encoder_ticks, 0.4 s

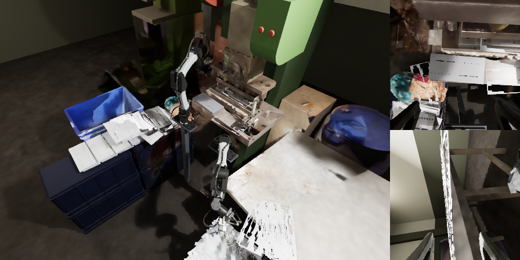R joints -145 177 71 83 -64 70, -251 -558 -163, 18 -97 -17, -2 17 -99, 56. L joints 14 77 98 -84 6 11, 276 247 318, 47 0 -88, 1 -100 1, 93. Camera -800 -731 1170, 49 50 -71, 71 -70 0
397,4058,2854,2996,1318,2848,56,2203,2927,3167,1097,2119,2175,93

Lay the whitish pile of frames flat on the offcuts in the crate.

402,4054,2847,3007,1307,2852,55,2203,2927,3167,1097,2119,2175,93
